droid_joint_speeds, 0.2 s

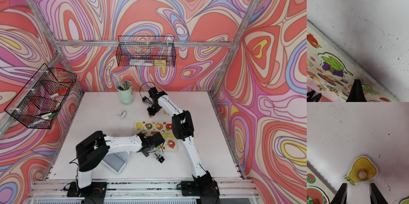R joints 26 147 134 -62 -8 -22, 491 -44 37, 17 24 -96, 74 -67 -3, 35. L joints -62 112 71 -33 -17 78, 233 -35 23, 38 -10 -92, -60 73 -32, 0. Camera -127 -48 895, 65 -1 -76, -1 -100 0

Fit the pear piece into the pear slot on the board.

[-0.04, 0.06, -0.18, 0.22, -0.01, -0.12, 0.63, 0.00, 0.00, 0.00, 0.00, 0.00, 0.00, 1.00]
